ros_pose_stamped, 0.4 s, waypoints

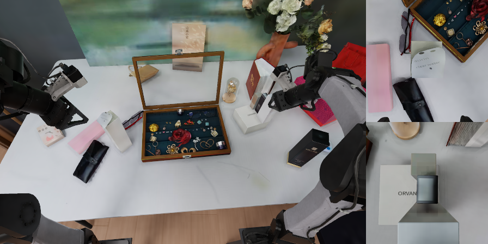R 422 -368 164, 48 14 -87, 26 -96 -1, 32. L 335 287 284, 33 -36 -87, -71 -70 1, 63. Camera -13 0 696, 58 -3 -82, -7 -100 -2
right_pose: {position: {x: 0.4217, y: -0.3681, z: 0.1643}, orientation: {x: -0.958, y: -0.126, z: -0.254, w: 0.040}}
right_gripper: {position: 0.0324}
left_pose: {position: {x: 0.3349, y: 0.2870, z: 0.2839}, orientation: {x: 0.894, y: -0.371, z: 0.230, w: 0.104}}
left_gripper: {position: 0.0629}

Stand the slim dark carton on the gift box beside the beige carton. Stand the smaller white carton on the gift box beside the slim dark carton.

right_pose: {position: {x: 0.4237, y: -0.3690, z: 0.1623}, orientation: {x: -0.959, y: -0.124, z: -0.253, w: 0.039}}
right_gripper: {position: 0.0135}
left_pose: {position: {x: 0.3350, y: 0.2867, z: 0.2840}, orientation: {x: 0.893, y: -0.371, z: 0.230, w: 0.104}}
left_gripper: {position: 0.0639}
